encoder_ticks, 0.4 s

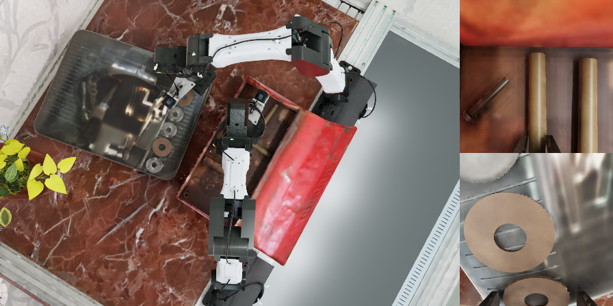R joints 29 114 93 -60 4 -56, 371 -116 102, 19 2 -98, 98 -11 18, 62. L joints -62 115 67 -11 15 23, 175 -123 20, 0 -56 -83, -100 -1 1, 13. Camera 102 123 1292, 6 -10 -99, -86 -51 0
2374,3341,3107,1369,2097,1416,62,1341,3355,2807,1925,2218,2310,13

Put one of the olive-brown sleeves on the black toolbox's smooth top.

2374,3341,3107,1369,2097,1416,61,1341,3323,2833,1867,2216,2307,0
